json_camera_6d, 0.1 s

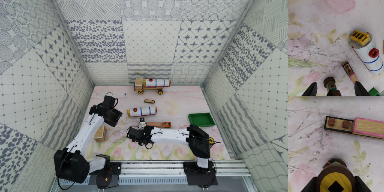R -5 270 829, -4 16 99, 99 -9 6, 51. L -179 161 807, 19 34 92, 47 -85 22, 54. Camera 894, 0 -63 -78
{"right": {"position": [-0.005, 0.270, 0.829], "rotation": [-0.097, -0.983, 0.158, 0.994, -0.089, 0.059], "gripper": 0.051}, "left": {"position": [-0.179, 0.161, 0.807], "rotation": [-0.863, -0.389, 0.323, 0.469, -0.855, 0.222], "gripper": 0.054}}

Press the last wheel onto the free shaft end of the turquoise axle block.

{"right": {"position": [-0.005, 0.276, 0.834], "rotation": [-0.105, -0.980, 0.170, 0.994, -0.095, 0.061], "gripper": 0.010}, "left": {"position": [-0.179, 0.160, 0.806], "rotation": [-0.862, -0.391, 0.323, 0.470, -0.854, 0.221], "gripper": 0.055}}
